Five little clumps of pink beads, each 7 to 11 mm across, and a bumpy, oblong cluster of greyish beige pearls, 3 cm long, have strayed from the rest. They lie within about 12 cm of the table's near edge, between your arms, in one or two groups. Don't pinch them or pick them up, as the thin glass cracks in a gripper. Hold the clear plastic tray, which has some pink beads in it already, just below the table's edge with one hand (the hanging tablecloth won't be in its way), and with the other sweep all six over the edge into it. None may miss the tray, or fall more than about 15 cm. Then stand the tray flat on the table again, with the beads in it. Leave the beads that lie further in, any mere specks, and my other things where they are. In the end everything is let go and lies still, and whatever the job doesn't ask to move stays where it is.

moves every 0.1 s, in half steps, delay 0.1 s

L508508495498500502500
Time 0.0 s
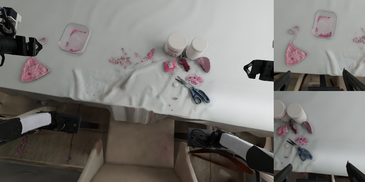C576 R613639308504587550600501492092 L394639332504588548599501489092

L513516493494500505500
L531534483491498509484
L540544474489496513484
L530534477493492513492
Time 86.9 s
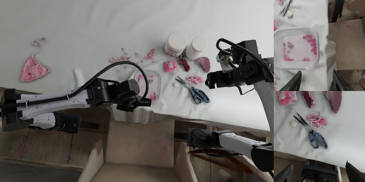C576 R587666303498599517599500513089 L499680285547588505483515403055

hold
hold
hold
hold
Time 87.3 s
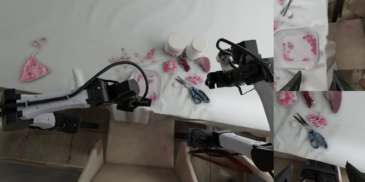C576 R587666303498599517599500513089 L498680285547588505483515403055

hold
hold
hold
hold
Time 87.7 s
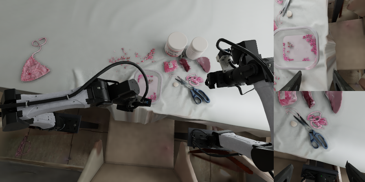C576 R587666303498599517599500513089 L498680285547588505483515403055

done
